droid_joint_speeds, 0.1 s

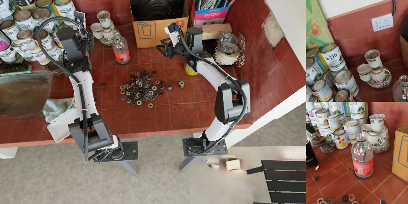R joints 12 94 74 3 -39 -5, 446 -19 295, 58 78 -22, 79 -61 -10, 43. L joints 15 78 77 -6 12 20, 439 320 409, 99 7 -10, 3 -95 -32, 3. Camera -198 44 902, 47 -1 -88, -5 -100 -2

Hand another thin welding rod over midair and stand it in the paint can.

[0.19, 0.04, 0.08, 0.14, -0.02, 0.00, 0.52, -0.07, -0.08, -0.02, -0.11, 0.32, -0.17, 1.00]
